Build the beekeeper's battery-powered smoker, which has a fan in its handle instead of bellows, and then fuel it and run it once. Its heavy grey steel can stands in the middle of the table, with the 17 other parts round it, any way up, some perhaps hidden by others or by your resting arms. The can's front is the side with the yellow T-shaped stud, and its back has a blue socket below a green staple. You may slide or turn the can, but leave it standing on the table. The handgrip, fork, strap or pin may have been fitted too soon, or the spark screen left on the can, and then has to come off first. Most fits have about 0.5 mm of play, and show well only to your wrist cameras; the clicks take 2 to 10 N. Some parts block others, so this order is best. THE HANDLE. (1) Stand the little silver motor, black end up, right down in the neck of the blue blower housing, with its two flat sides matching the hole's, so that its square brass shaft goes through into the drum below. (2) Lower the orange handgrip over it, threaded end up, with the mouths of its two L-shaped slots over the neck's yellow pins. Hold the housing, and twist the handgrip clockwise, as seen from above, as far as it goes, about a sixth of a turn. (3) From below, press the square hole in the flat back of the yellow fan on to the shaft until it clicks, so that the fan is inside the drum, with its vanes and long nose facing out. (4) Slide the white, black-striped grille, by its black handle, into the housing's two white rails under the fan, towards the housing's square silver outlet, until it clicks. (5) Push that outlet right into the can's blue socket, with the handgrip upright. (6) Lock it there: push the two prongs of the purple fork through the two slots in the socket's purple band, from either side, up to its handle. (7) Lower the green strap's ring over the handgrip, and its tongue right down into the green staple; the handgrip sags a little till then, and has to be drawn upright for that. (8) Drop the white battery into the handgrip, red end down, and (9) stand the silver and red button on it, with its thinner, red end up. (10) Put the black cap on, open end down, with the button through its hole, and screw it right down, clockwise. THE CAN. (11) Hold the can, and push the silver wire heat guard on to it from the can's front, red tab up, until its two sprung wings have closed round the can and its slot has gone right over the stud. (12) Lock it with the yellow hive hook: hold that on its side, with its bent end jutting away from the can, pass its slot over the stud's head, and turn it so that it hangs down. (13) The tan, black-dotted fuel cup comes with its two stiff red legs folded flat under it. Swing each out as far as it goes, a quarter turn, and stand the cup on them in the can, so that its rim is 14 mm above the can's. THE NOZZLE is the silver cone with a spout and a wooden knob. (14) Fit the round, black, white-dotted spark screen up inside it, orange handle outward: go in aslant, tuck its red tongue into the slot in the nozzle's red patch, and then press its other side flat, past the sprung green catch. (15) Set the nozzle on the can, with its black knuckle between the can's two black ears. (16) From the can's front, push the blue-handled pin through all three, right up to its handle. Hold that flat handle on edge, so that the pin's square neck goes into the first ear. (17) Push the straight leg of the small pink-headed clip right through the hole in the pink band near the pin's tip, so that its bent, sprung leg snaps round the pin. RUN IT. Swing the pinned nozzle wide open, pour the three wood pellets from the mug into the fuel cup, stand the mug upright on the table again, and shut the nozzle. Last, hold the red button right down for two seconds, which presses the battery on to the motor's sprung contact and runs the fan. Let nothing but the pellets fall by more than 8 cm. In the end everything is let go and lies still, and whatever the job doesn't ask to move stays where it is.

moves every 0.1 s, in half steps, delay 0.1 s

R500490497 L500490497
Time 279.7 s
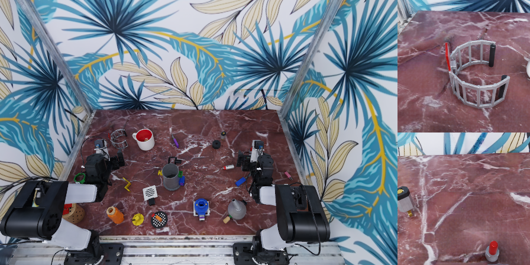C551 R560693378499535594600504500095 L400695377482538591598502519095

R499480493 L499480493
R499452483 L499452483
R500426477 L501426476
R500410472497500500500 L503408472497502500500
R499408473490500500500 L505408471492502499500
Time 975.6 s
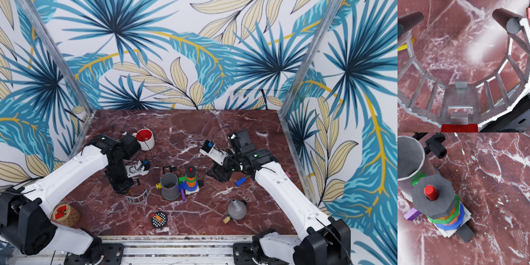C551 R511673345443577527545502589060 L431685324492599485564493423026

R440516492509458514500 L532514518512542490490
R451514491506470511500 L537516539517548486490
R460514491503480510500 L538520547517550486490
R468512490501486507500 L537518542516546487490
R474512487498490507500 L536516538514542489490
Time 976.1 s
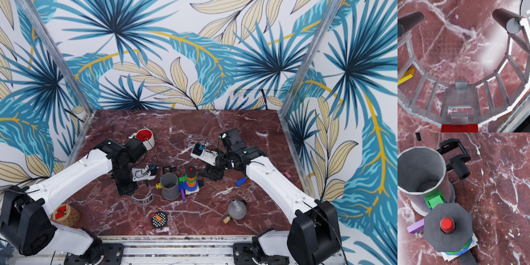C551 R503676346436574521528498596060 L436689327494599491545495411026

R480512485497490505500 L535506531512532490490
R485512484495492507500 L536502525509526492490
R487512484494492505500 L534496516508518494490
R489512483494492505500 L533492512506512495490
R489510483494492505500 L527486511507506497490
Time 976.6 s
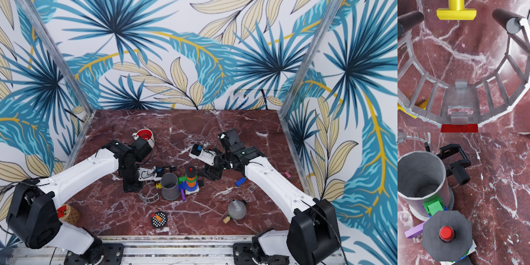C551 R502676346435573521527496596060 L441693331496600495530496405026

R489510483494492505500 L524482511507504497490
R489510483494492505500 L520480512507502497490
R489510483494492505500 L516478513507502497490
R489510483494492505500 L514478511507500497490
R490510485494494502500 L513480510507500497490
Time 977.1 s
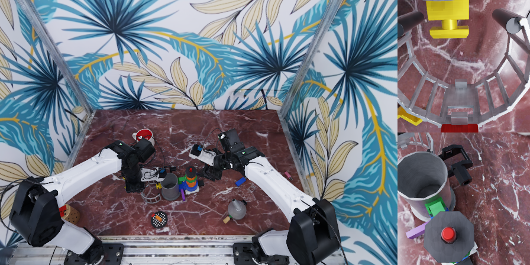C551 R501676346434572520526497597060 L443694332496600495528496404026

R491506489496496501500 L513480510507500497490
R495502494 L513480510507500497490
R497500497 L513480510507500497490
L512480508507500497490
L512480508506500495490
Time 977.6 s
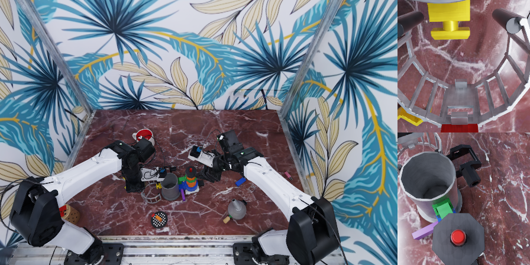C551 R500677344433572517524499597060 L443694332496600495528496404026

L509482508505500496490
L508482507505500496490
L508482507505500496490
L507484505
L507484505
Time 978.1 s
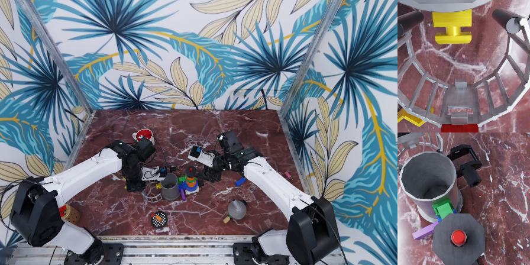C551 R500677344433572517524499597060 L444693332497600496527497404026

L507484505
L507484505
L507484505
L505486503
L503490500
L500494497
L500496497
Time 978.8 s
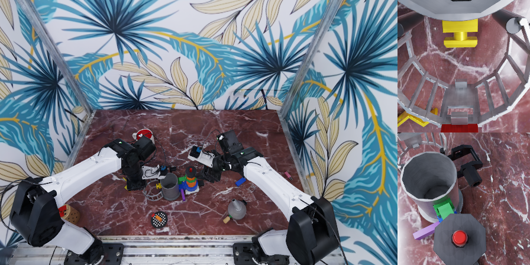C551 R500677344433572517524499597060 L444692333498600498527498404026

L500496497
L500496497
L500496497
L500496497
L500496497
L499496498
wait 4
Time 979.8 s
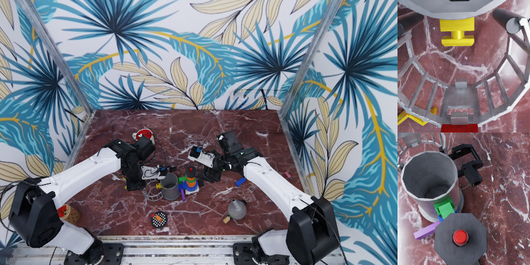C551 R500677344433572517524500597060 L444691333498600498527498404026

R493506501
R486512501
R480518504
R481522508
R489520509
R493522511
R493522511
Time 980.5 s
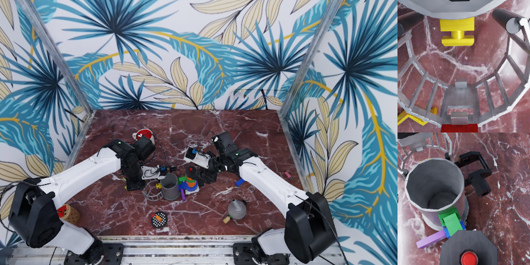C551 R496679344432572514521501598060 L444691333498600498527498404026

R493524511
R493526511
R494524512503506497500
R494524512503506497500
R498522510503506497500
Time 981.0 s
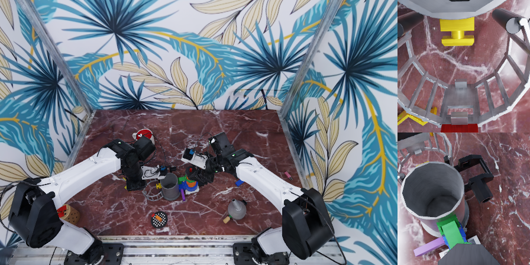C551 R494681344431571514521501598060 L444691333498600498527498404026

R502518509503506497500
R505514509503506497500
R506512511502506496500
R506512508502506496500
R506512508502506496500
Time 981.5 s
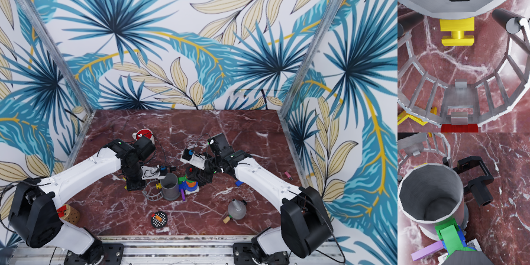C551 R493683344431571514521501598060 L444691333498600498527498404026

R506510508502506496500
R506510508502506496500
R506510508502504496500
R506510508502504496500
R506510508502504496500
R506508508503504497500
R506508508503504497500
R507508505503504497500
R507508505503504497500
R507508505502504496500
R507508505
R507508505
R507508505
R507506505
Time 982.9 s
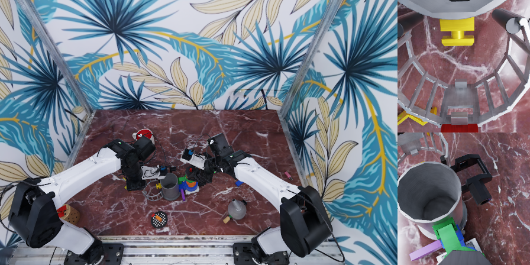C551 R493683345432571515522500598060 L444691333498600498527498404026

R505506503
R504506502
R504506502
R503504500
R503504500
R503504500
R503504500
R503504500
R503504500
hold
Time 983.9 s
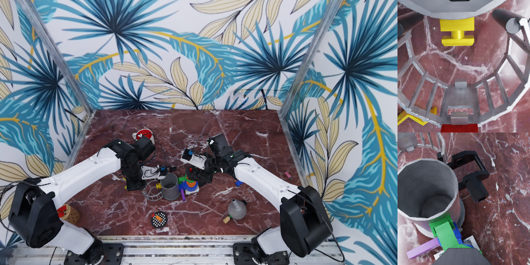C551 R493684345433572516523500597060 L444691333498600498527498404026

hold
hold
R497504503
R493508503
R493508503
R493506501
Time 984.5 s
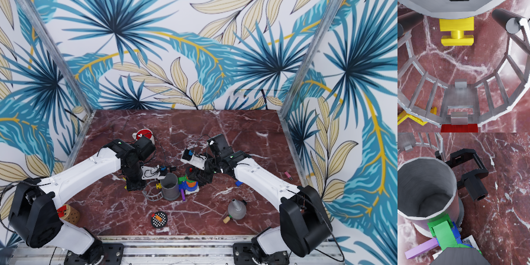C551 R493684346433572517523499597060 L444691333498600498527498404026

R494502499
R496502498
R496502498
R497502497
R497502497
R497502497
R497502497
R497502497
R497502497
R497502497
R497502497
R497500500500500500468
R497500500500500500468
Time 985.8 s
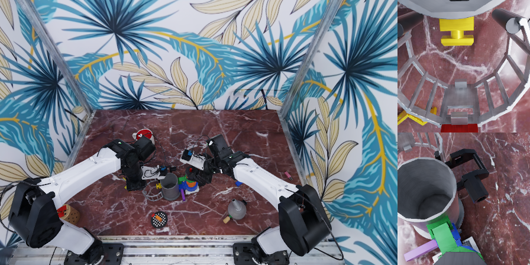C551 R493685346433572517523499597053 L444691333498600498527498404026

R498500501500500500482
R500500500500500500487
R500500500500500500487
R500500500500500500487
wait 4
L507500502
L513500503
L518500503
L517500505
L513500507
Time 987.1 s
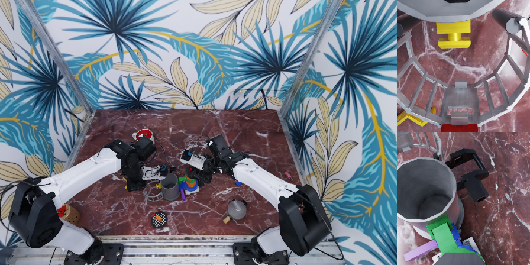C551 R493685346433572517524499597042 L445691332498600498527498404026

L509500508
L509500508
L509500508
L509500508
L509500508
L509500508
L508498507
L504498505
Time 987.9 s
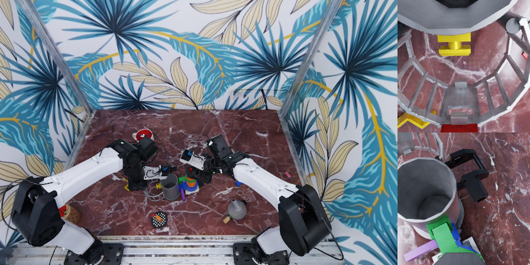C551 R493685346433572517524499597042 L446691333498600498527498404026

L501498502
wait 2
L506500501
L513500503
L510500502
L505500503
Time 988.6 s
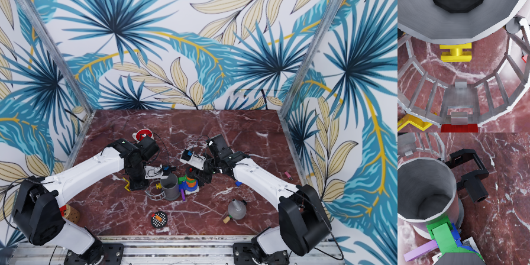C551 R493685346433572517524499597042 L447691333499600498527498404026

L501500502
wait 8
L506500501
L510500502
L508500501
L504500502
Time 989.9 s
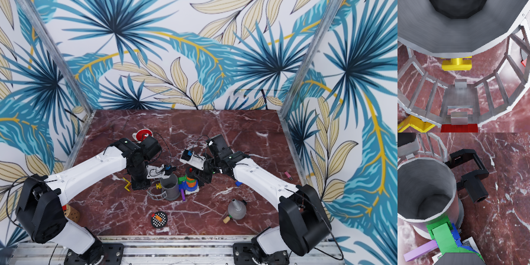C551 R493685346433572517524499597042 L449691334498600498527498404026

L504500502
L504500502
L504500502
L504500502
L504500502
L504500502
hold
L507500502
L514500504
L519500505
L523500507
L528500509
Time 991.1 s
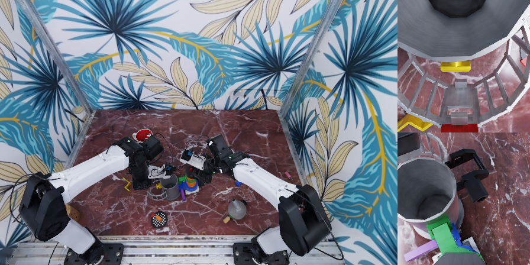C551 R493685346433572517524499597042 L449691333495600496528498404026

L532498510503502495490
L536498512504502492490
L540498514505502491490
L535496515507502489490
L537496517506502488490
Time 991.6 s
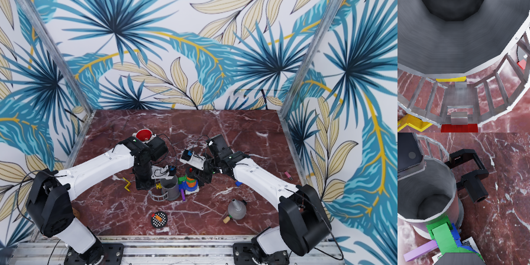C551 R493685346433572517524499597042 L451692333492600495528497404026

L538496518506500488490
L535496518506500488490
L530496515506500488490
L526496513506500488490
L524496511506500488490
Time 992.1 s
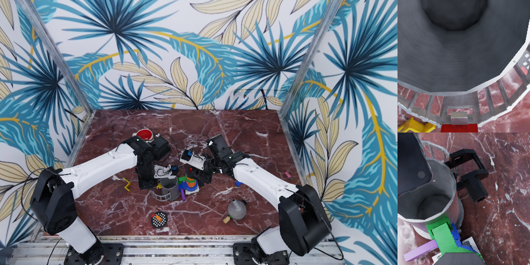C551 R493685346433572517524499597042 L453692334493600495527498404026

L522496511504500489490
L522496511504500489490
L520496509504500489490
L520496509504500489490
L520496509504500489490
L520496509504502489490
L520496509504500489490
L519496508504502492490
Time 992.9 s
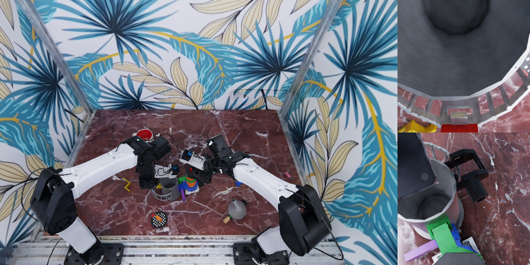C551 R493685346433572517524499597042 L454692335494600496527498404026

L515496506502502493490
L511496504502500493490
L508498504
L504498502
hold
